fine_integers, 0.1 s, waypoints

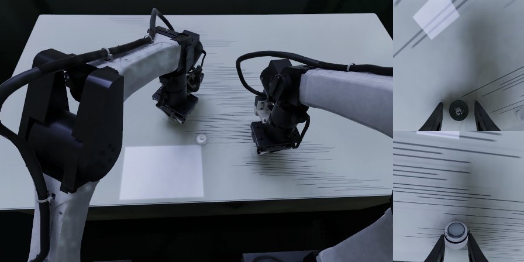R 287 -201 27, -7 -1 -100, 10 -100 0, 26. L 402 28 14, -1 1 -100, -58 -81 0, 38. Camera 64 0 561, 47 -4 -88, -5 -100 3
28658,-20091,2705,31283,1527,-1053,2604,40227,2824,1352,-29869,9586,220,3762

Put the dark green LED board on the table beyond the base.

29257,-20118,2705,31090,1524,-3140,0,40227,2824,4352,-29909,9557,75,3752
